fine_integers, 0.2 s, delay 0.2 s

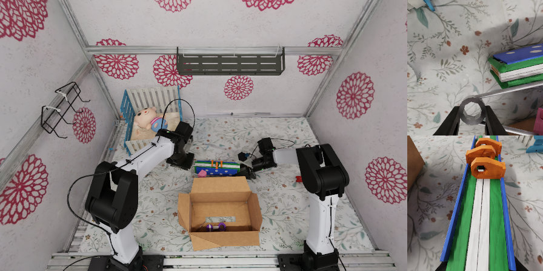R 369 -86 18, -4 89 -46, 100 4 -1, 43. L 360 143 92, 19 -9 -98, -31 -95 3, 29. Camera -57 52 803, 64 1 -77, -1 -100 -1
36850,-8608,1812,-15233,-15690,-9113,4324,36037,14323,9200,30239,-4755,3114,2948

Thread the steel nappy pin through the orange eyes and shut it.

36850,-8608,1814,-15232,-15692,-9111,4179,36779,14173,9241,30335,-4662,3594,18
